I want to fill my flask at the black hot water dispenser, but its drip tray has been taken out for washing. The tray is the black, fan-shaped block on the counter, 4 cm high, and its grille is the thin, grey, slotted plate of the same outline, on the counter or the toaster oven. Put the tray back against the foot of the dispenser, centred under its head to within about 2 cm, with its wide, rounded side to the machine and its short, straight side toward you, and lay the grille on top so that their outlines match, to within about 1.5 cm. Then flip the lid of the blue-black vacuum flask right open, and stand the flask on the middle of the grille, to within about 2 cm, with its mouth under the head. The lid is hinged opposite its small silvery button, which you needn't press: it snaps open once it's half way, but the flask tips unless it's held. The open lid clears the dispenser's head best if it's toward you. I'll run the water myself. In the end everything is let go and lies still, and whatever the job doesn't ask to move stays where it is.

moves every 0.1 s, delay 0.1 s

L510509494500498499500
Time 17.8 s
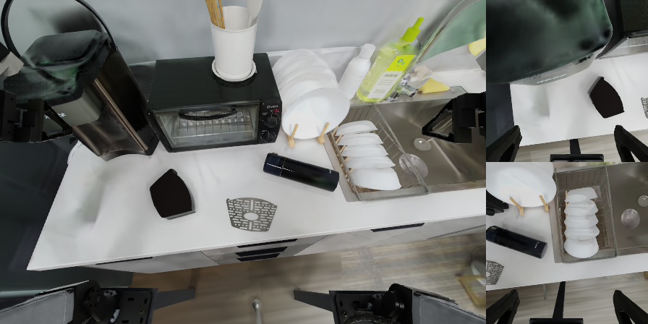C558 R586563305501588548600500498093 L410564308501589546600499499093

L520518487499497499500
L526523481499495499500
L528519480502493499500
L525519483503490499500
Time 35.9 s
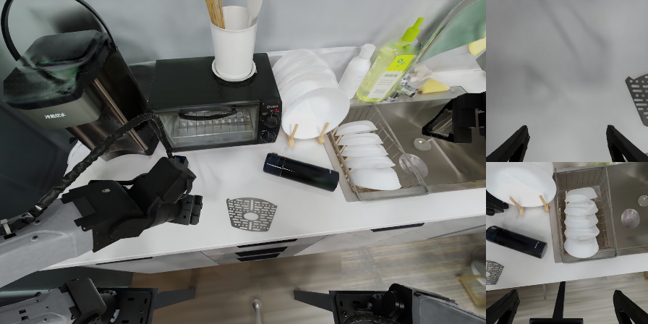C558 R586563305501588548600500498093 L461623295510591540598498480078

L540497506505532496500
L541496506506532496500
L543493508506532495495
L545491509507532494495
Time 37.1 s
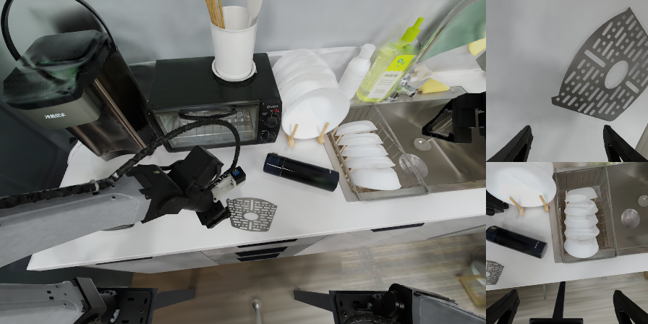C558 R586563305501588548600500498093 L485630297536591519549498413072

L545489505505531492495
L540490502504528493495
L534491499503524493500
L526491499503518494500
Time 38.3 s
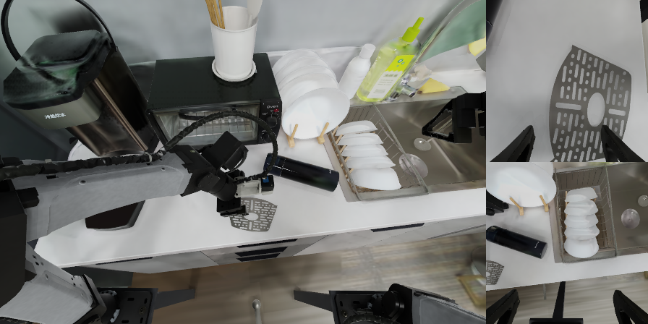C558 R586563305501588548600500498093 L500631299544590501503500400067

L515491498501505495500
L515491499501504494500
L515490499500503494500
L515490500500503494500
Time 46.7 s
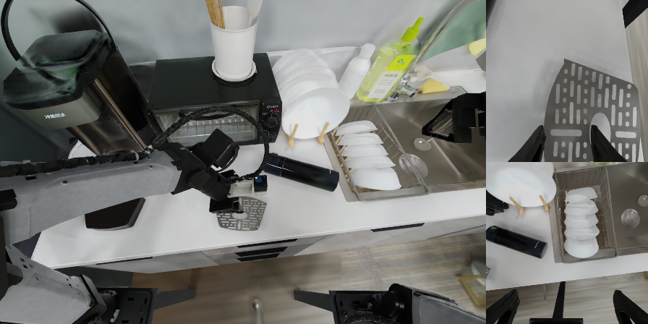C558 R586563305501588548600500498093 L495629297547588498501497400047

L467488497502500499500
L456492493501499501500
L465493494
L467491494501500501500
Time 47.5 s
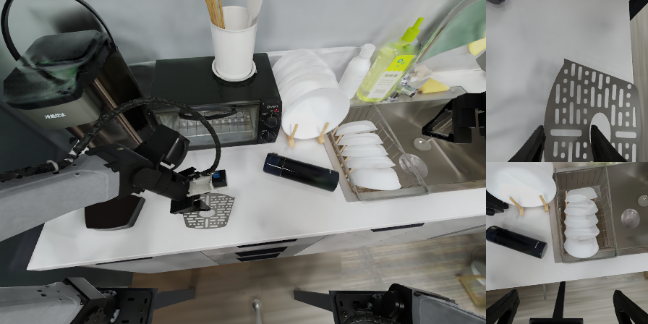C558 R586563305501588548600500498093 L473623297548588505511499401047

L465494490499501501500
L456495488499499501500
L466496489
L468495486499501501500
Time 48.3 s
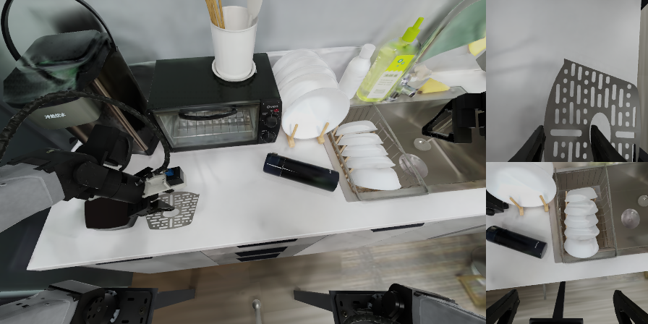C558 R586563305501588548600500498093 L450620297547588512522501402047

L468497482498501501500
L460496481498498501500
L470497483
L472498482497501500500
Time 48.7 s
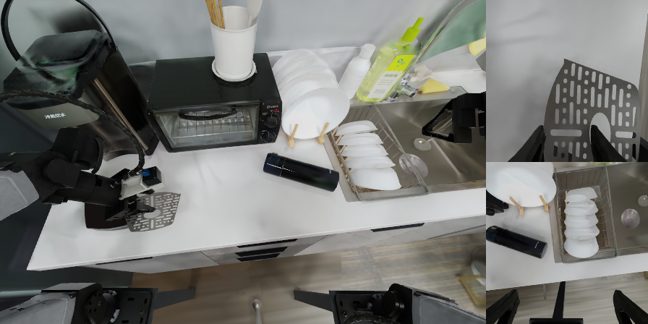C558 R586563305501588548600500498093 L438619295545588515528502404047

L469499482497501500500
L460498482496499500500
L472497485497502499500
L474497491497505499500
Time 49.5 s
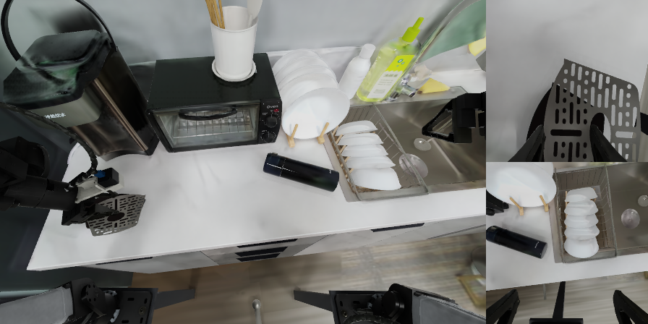C558 R586563305501588547600500498093 L415619294543589516534501406047

L488499501497512500500
L488500503497511500500
L489501501496510501500
L491500498496508501500
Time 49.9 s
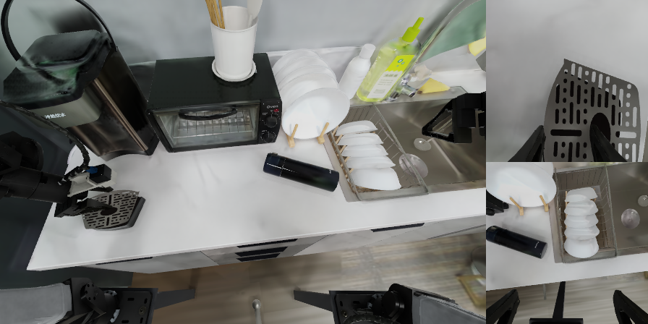C558 R586563305501588547600500498093 L410620298544589514526502404047

L493499497496507501500
L493499496495506500500
L493499496495506500500
L493500496495506500500
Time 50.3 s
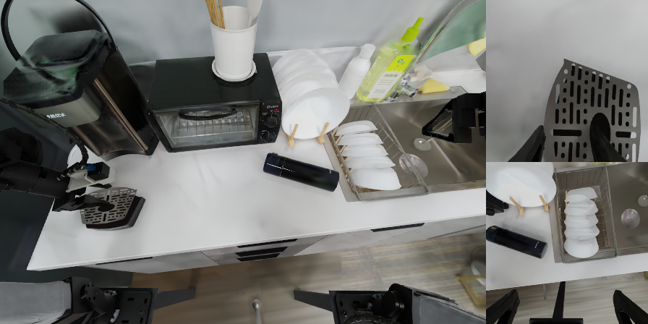C558 R586563305501588547600500498093 L408620300544589512521503402047

L495499494495505500500
L497499492495504500500
L499498491495503500500
L499498490495503500500
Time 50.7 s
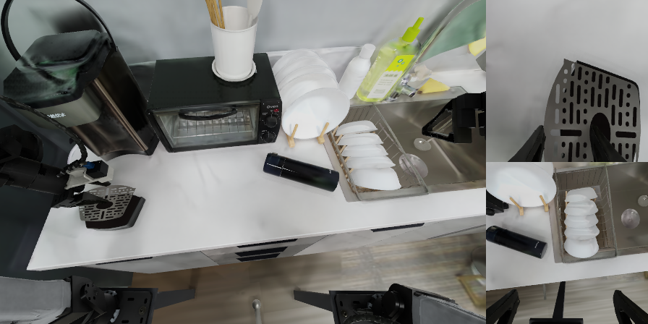C558 R586563305501588547600500498093 L406621302544589511519503402047

L499498490495503499500
L500498490495502499500
L500498490495502499500
L500498491495502499500
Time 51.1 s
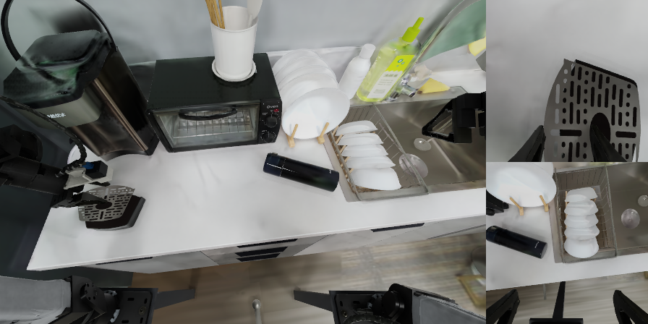C558 R586563305501588547600500498093 L406620301544589510518502402047

L501499493496501500500
L501500495
L501500497
hold
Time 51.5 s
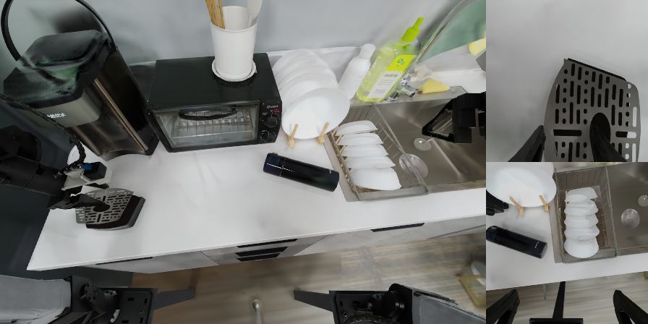C558 R586563305501588547600500498093 L406620300544589506516498401047

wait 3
L503505500
L505509499
L505510499
L503510501
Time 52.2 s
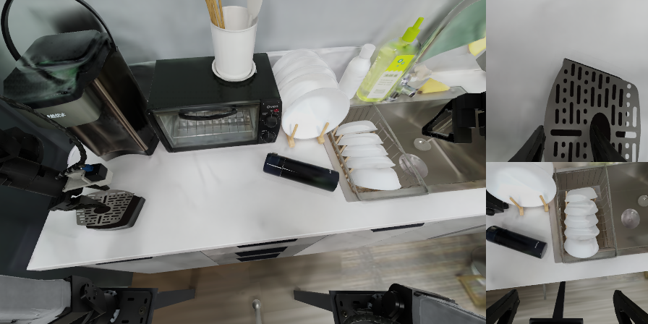C558 R586563305501588547600500498093 L407621298545589504516497401047

L502510503502498500500
L502509503
L503510503
L502509504
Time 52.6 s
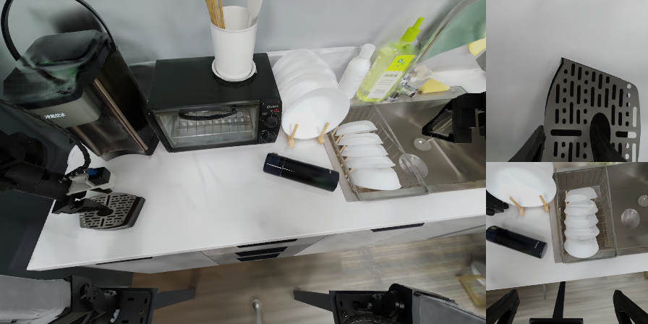C558 R586563305501588547600500498093 L407624298545589505517497401047

L502509504
L502509503
L502508503
L503506503
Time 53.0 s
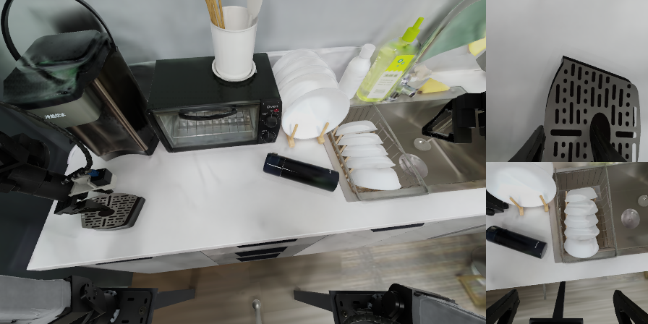C558 R586563305501588547600500498093 L407625298544590506517498401047

L503505503500499499514
L503505502500499499511
L503504502500499499506
L503504502
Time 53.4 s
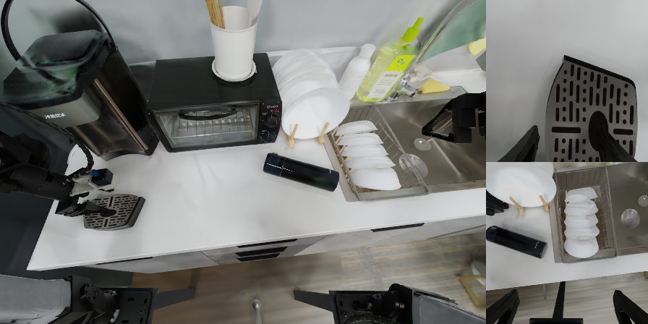C558 R586563305501588547600500498093 L407626298544590506517498402058

L502502502
L502501502
L501500501
hold
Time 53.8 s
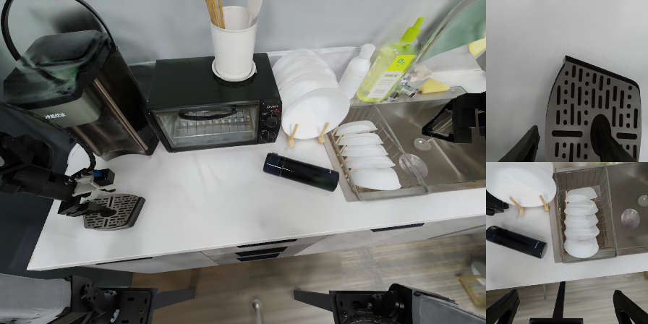C558 R586563305501588547600500498093 L407627299544590506518498402058

hold
hold
hold
L500486499
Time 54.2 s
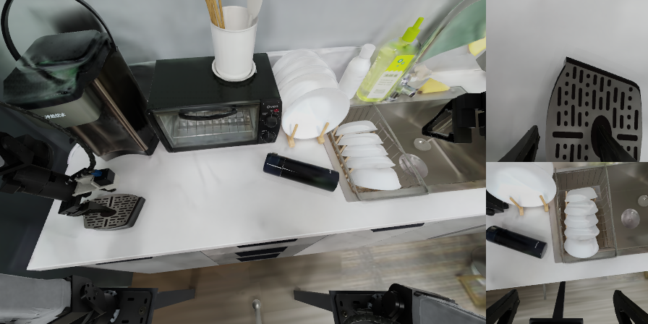C558 R586563305501588547600500498093 L407627299544589506518498402058

L500473499
L501467494500493501500
L501465490502486502500
L503472483501479502500
L505482479500475500500
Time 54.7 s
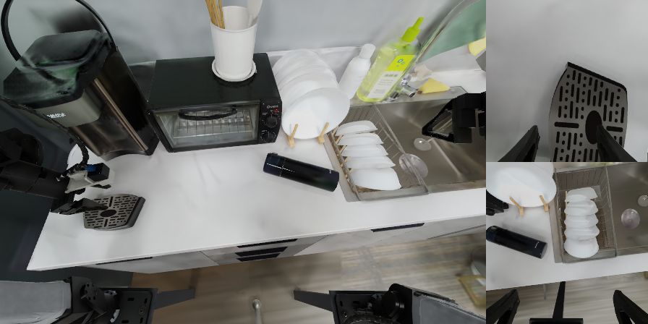C558 R586563305501588547600500498093 L408619298543590511524500403058

L503492479498472499500
L501495482498472500500
L498495486500471502500
L496494488501471503500
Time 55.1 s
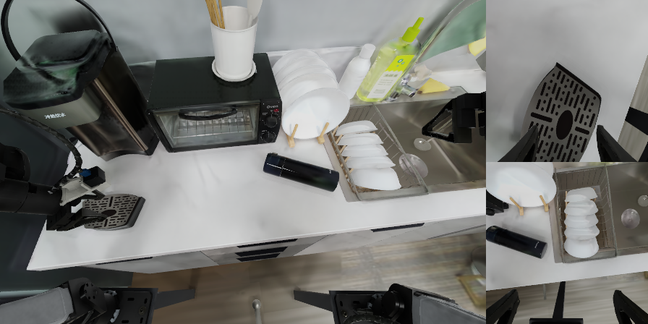C558 R586563305501588547600500498093 L411617290540590518547497412058

L494495488502471503500
L493495488501471503500
L492496487500470503500
L491497487500470504500
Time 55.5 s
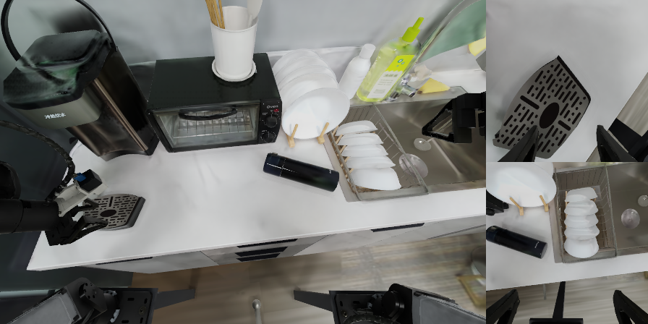C558 R586563305501588547600500498093 L412616285533590529569498428058

L490499487499470504500
L490502487499470504500
L489504488499470504500
L490506488499469504500
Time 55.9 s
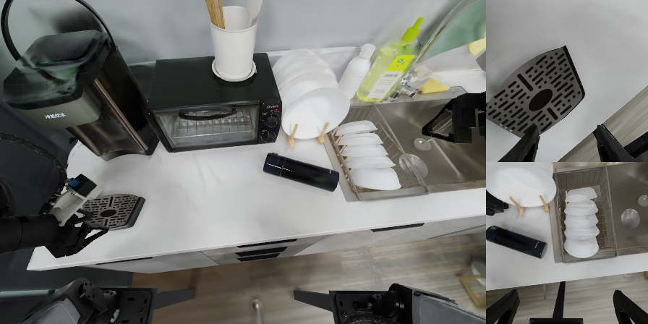C558 R586563305501588547600500498093 L412616280524590536586497449058

L490507490498469504500
L490508491498469505500
L489508494499471505500
L488507496500472505500
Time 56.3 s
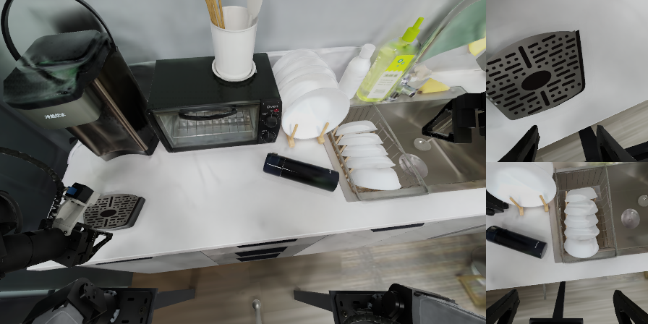C558 R586563305501588547600500498093 L413619276514591538596497473058

L487505498500475505500
L487503499501478505500
L487502500502479506500
L487503501503480506500
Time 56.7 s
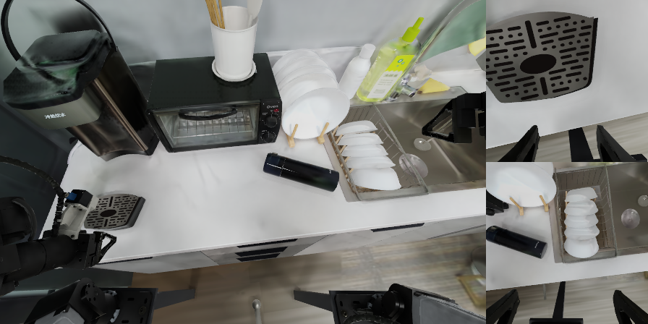C558 R586563305501588547600500498093 L413622273507593537600496493058

L488502502503482506500
L487499504503485506500
L486496506504489506500
L486494507504493506500
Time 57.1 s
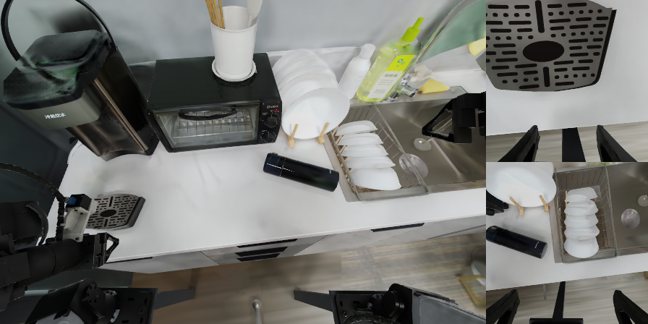C558 R586563305501588547600500498093 L414624271502593536600496506058

L487494507505495506500
L488494507505497507500
L488494507505497507500
L490495506504498506500
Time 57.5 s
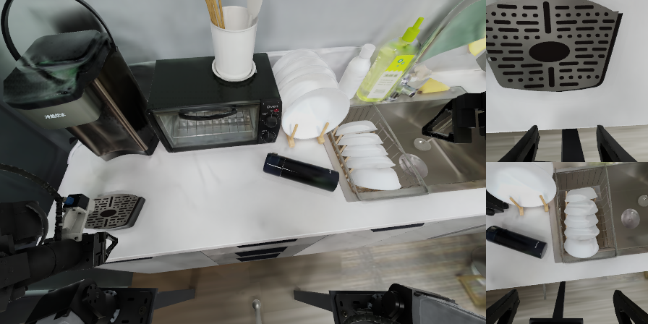C558 R586563305501588547600500498093 L413624272499593537600497509058

L493497505502498504500
L496498503
L499499502
hold
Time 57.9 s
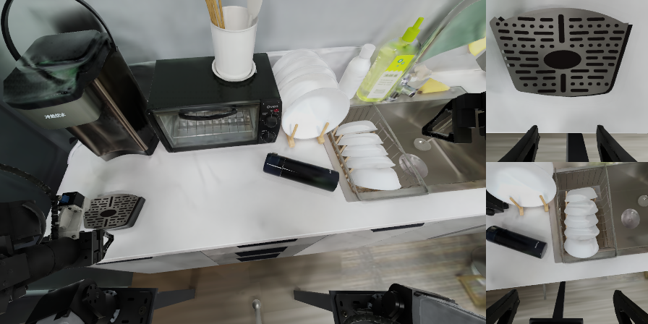C558 R586563305501588547600500498093 L410623273494592539599501512058

hold
hold
hold
L500508503
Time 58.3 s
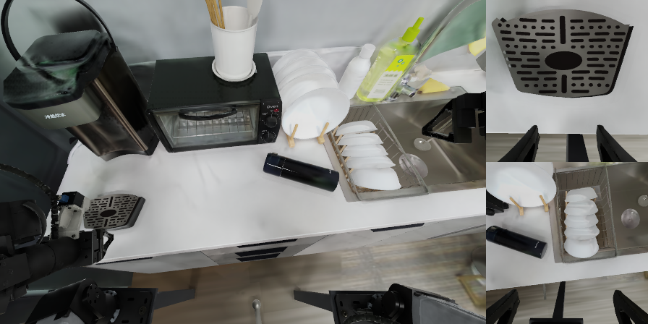C558 R586563305501588547600500498093 L410623273494592539599501512058

L498516507
L497524514
L496526520501501499500
L495515531506500500500
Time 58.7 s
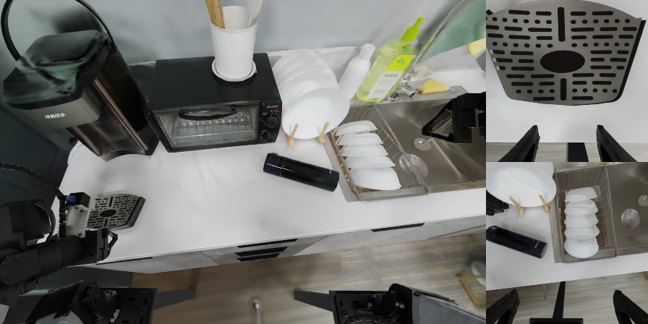C558 R586563305501588547600500498093 L410629275495593537599501512058

L493505539511500502500
L493497546516500502500
L493495547517499502500
L493495546518498502500
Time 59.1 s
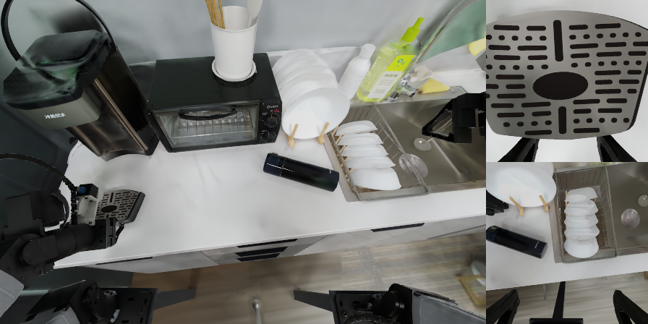C558 R586563305501588547600500498093 L409632284495591542599500511058

L493494547519497502500
L492493546520496503500
L491492547520495503500
L490489548520496503500
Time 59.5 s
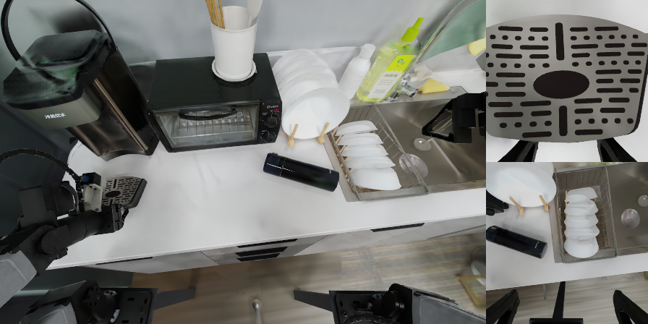C558 R586563305501588547600500498093 L408634295494585552599499513058

L489489548520496503500
L489488547518497503500
L490488547516498503500
L491487543513499503500
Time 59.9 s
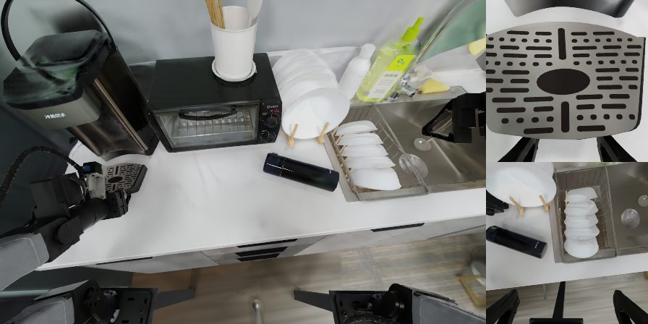C558 R586563305501588547600500498093 L406635306491578562599499516058

L492483541512499503500
L493482536510499503500
L494485529508499502500
L494488523506499502500
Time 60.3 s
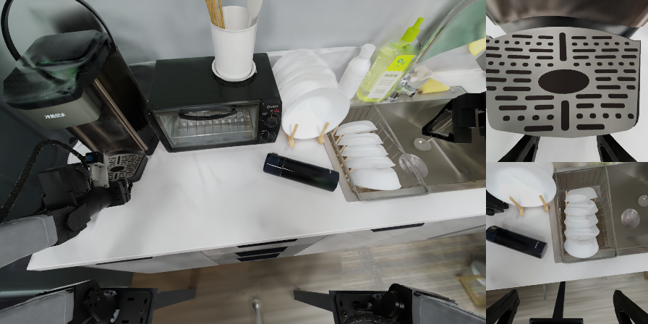C558 R586563305501588547600500498093 L404634315489574567599499517058

L495490519505500501500
L497491512505500501500
L498489508505500501500
L498488505505500501500
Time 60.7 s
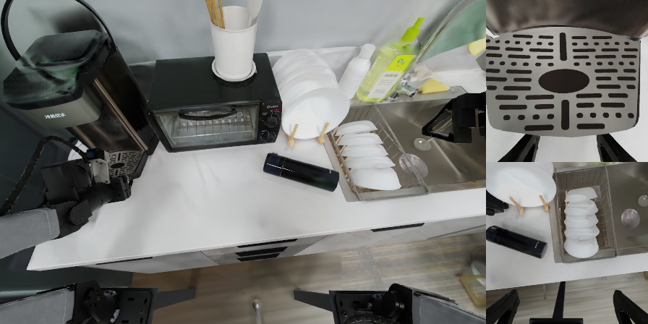C558 R586563305501588547600500498093 L404634317489574567599499517058

L499488502505500501500
L499489499505500501500
L500491496505500501500
L500494497503500501500
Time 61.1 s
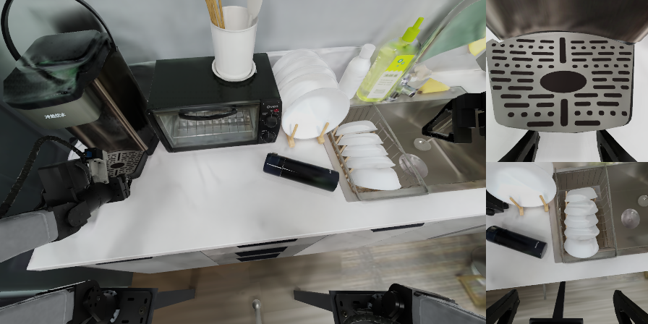C558 R586563305501588547600500498093 L404632317488572568599500517058

L500497495
L500497494
L500498494
L500498496
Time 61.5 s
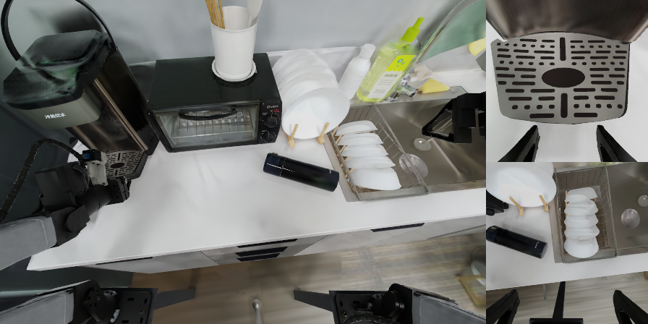C558 R586563305501588547600500498093 L404631316488571570599500517058

L499500497
L499501497
L499501497
L500501497
L500501498
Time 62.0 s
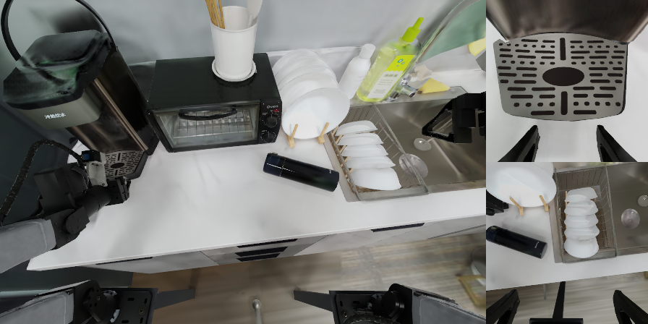C558 R586563305501588547600500498093 L404631315488570570599500517058

hold
hold
hold
R491510503498492500500
R482521507497484499500
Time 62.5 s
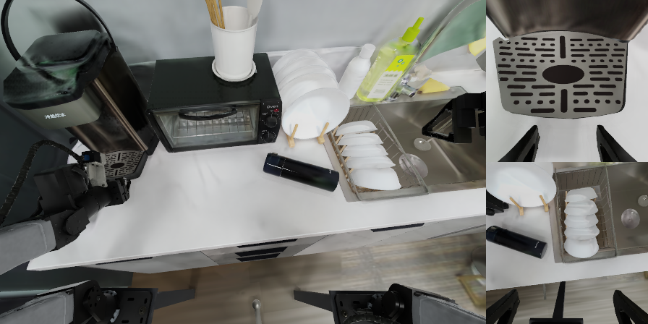C558 R586563305501588547600500498093 L404631315488570570599500517058

R476530510495477499500
R471532513496473499500
R471530515497472498500
R470531516497471498500
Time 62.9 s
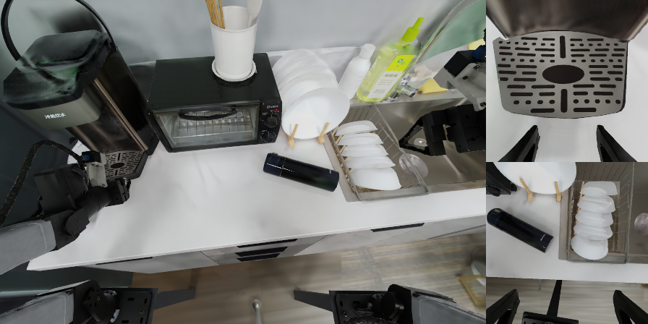C558 R580572306493591541598500518093 L404631315488570570599500517058

R469532516497471498500
R470532515498471498500
R470532514498471498500
R470532514498471497500
